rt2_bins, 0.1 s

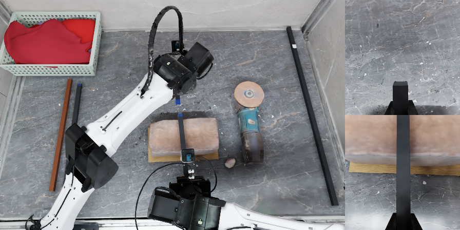R 153 -56 92, 56 4 -83, 7 -100 -1, 14. L 444 -34 123, 48 3 -88, 4 -100 -2, 14. Camera 71 -14 781, 37 -1 -93, -2 -100 0

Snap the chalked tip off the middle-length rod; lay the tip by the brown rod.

0 128 129 129 131 128 129 255 128 128 128 128 128 128 255
